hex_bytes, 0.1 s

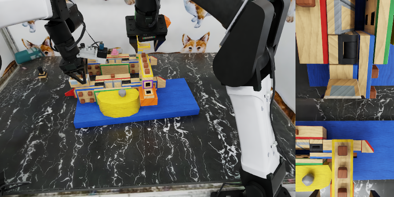R -6 262 515, -5 94 35, 99 0 14, 51. L -220 383 534, 20 98 2, 12 -1 -99, 31. Camera 505, 0 67 74, 100 0 0

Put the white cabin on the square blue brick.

80080080080080080070F84E7C875489485581FFFF
